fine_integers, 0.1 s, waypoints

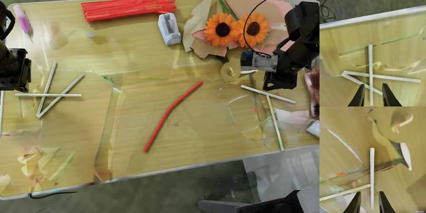R 350 -379 60, -2 0 -100, 89 -46 -2, 28. L 438 290 62, -1 -1 -100, 99 -15 -1, 28. Camera 119 36 621, 34 -14 -93, -18 -98 9
35018,-37889,5973,-26773,-16192,200,2844,43767,28961,6242,-23860,-20412,199,2783

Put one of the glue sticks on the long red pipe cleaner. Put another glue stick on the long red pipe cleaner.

35136,-38273,4299,-26768,-16170,200,2712,43457,29127,4190,-23753,-20538,306,2703
